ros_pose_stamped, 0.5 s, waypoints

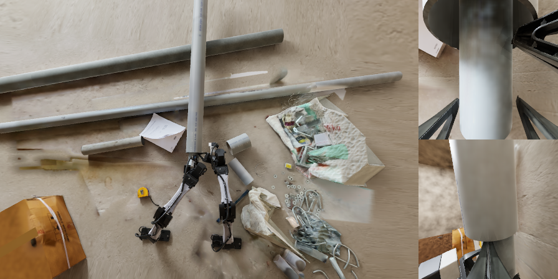R 573 -3 131, 31 86 -40, 0 -43 -90, 0. L 492 32 92, 49 13 -86, 6 -99 -11, 92. Camera 378 -85 1459, 23 2 -97, 10 -100 0
right_pose: {position: {x: 0.5728, y: -0.0026, z: 0.1308}, orientation: {x: -0.834, y: 0.084, z: -0.135, w: 0.529}}
right_gripper: {position: 0.0000}
left_pose: {position: {x: 0.4918, y: 0.0315, z: 0.0917}, orientation: {x: -0.965, y: -0.017, z: -0.254, w: 0.060}}
left_gripper: {position: 0.0918}

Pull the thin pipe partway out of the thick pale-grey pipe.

right_pose: {position: {x: 0.5728, y: -0.0022, z: 0.1305}, orientation: {x: -0.834, y: 0.084, z: -0.135, w: 0.528}}
left_pose: {position: {x: 0.4918, y: 0.0315, z: 0.0917}, orientation: {x: -0.964, y: -0.021, z: -0.257, w: 0.062}}
left_gripper: {position: 0.0506}
